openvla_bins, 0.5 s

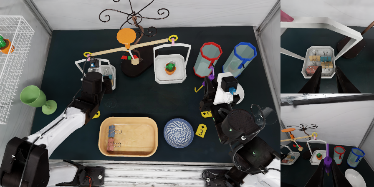R 219 -41 607, -12 -87 47, 99 -14 -1, 14. L -163 -72 854, 5 -54 84, 100 -4 -8, 31. Camera 876, -7 -39 -92

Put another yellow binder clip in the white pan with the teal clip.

128 128 128 128 128 128 0 125 145 102 128 128 128 90
